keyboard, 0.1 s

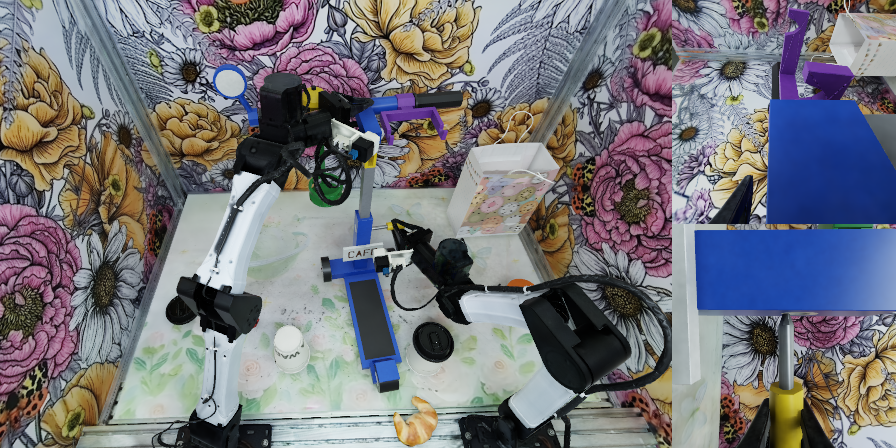R 151 659 542, -51 1 86, -1 -100 1, 20. L 58 372 589, 85 6 52, -4 100 -6, 43. Camera 860, 0 77 64, 100 0 0

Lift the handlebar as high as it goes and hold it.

R> a3 s1 x13 L> x2
